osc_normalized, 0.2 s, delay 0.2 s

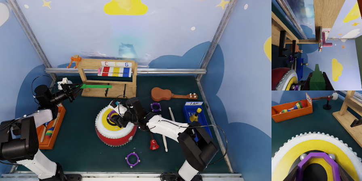R 302 47 153, 36 77 -52, 91 -42 0, 63. L 428 236 251, 61 -79 0, -1 0 100, 18. Camera -130 -60 893, 64 -1 -77, 0 -100 1

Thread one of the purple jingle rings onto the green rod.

[0.034, -0.010, 0.058, 0.138, 0.090, -0.154, 0.54, 0.000, 0.000, 0.000, 0.000, 0.000, 0.000, 1.00]
